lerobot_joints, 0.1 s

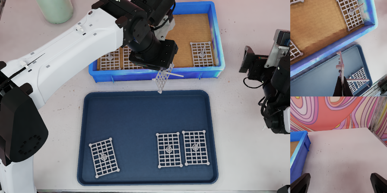R joints 2 98 26 54 8 4, 418 -313 103, 95 -11 -30, -12 -99 -3, 96. L joints -39 118 107 -59 13 -20, 347 -25 147, 11 -38 -92, -39 -87 31, 3. Camera -2 1 725, 41 3 -91, 1 -100 -3
{"right_j1.pos": 2.4, "right_j2.pos": 97.9, "right_j3.pos": 25.8, "right_j4.pos": 54.1, "right_j5.pos": 8.0, "right_j6.pos": 3.7, "right_grip.pos": 100, "left_j1.pos": -39.0, "left_j2.pos": 117.9, "left_j3.pos": 107.2, "left_j4.pos": -59.1, "left_j5.pos": 12.7, "left_j6.pos": -19.9, "left_grip.pos": 3}

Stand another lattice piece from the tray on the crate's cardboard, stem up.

{"right_j1.pos": 2.4, "right_j2.pos": 97.9, "right_j3.pos": 25.8, "right_j4.pos": 54.1, "right_j5.pos": 8.0, "right_j6.pos": 3.7, "right_grip.pos": 100, "left_j1.pos": -37.1, "left_j2.pos": 123.4, "left_j3.pos": 115.5, "left_j4.pos": -56.6, "left_j5.pos": 15.3, "left_j6.pos": -32.2, "left_grip.pos": 0}
